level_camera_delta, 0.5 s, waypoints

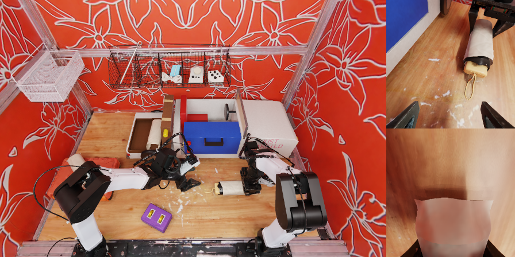R 226 846 373, -4 100 -3, 0 -3 -100, 57. L 0 802 407, 81 56 18, 29 -12 -95, 75. Camera 874, -1 76 65, 100 1 0

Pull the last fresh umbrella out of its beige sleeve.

R498506504501501501460 L564516477512530490500
